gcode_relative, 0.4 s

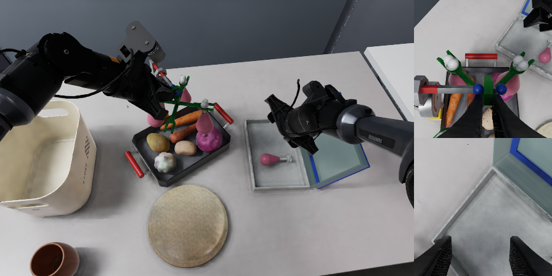R 421 -272 73, 51 -2 -86, -73 -54 -42, 51. L 435 -1 227, 31 -63 -71, -89 -45 1, 8. Camera 60 -30 639, 53 -7 -85, -14 -99 0

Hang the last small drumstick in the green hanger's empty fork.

T1 G91 G1 X-19.9 Y0.9 Z-3.2 A5.8 B10.6 C-10.4 S52.2
T2 G91 G1 X0.0 Y0.0 Z0.0 A0.0 B0.0 C0.0 S0.0
